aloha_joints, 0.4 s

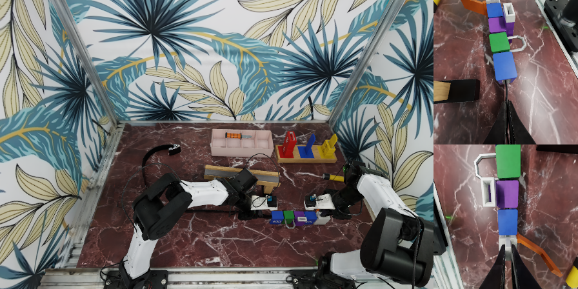R joints -22 80 52 -65 -11 -110, 204 -347 77, 0 21 -98, 100 -2 -1, 8. L joints -53 117 72 -14 28 38, 215 -121 40, -13 -66 -74, -98 18 1, 4. Camera -116 55 865, 63 -1 -77, -1 -100 1
[-0.931, 2.034, 1.261, -0.238, 0.493, 0.669, 0.05, -0.381, 1.395, 0.908, -1.138, -0.198, -1.929, 0.08]

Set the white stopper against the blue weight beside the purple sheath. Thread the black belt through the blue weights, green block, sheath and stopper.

[-0.951, 2.064, 1.306, -0.250, 0.484, 0.646, 0.00, -0.381, 1.395, 0.908, -1.138, -0.198, -1.929, 0.00]
